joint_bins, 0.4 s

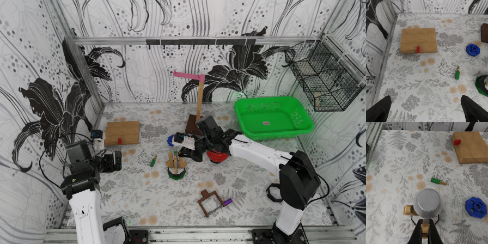R joints 41 103 80 -26 -33 -33, 290 74 173, 5 76 -65, 100 -6 1, 10. L joints 22 48 54 -51 17 15, 245 357 240, 74 0 -67, 0 -100 0, 91. Camera -143 68 919, 63 0 -78, -1 -100 0

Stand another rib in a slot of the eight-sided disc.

147 110 103 152 182 183 0 128 128 128 128 128 128 253
